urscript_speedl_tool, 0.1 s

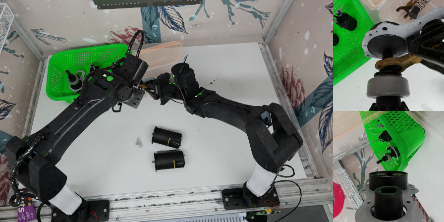R -83 668 443, -83 37 41, 12 85 -51, 17. L -142 651 398, -9 87 48, 88 29 -37, 26. Camera 847, -1 89 45, 100 1 0

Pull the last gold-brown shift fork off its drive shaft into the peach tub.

speedl(in_tool([0.020, 0.017, -0.081, 0.00, 0.00, 0.00]), a=5) # right
rq_move(255) # right
speedl(in_tool([0.000, 0.000, 0.000, 0.00, 0.00, 0.00]), a=5) # left
rq_move(255) # left
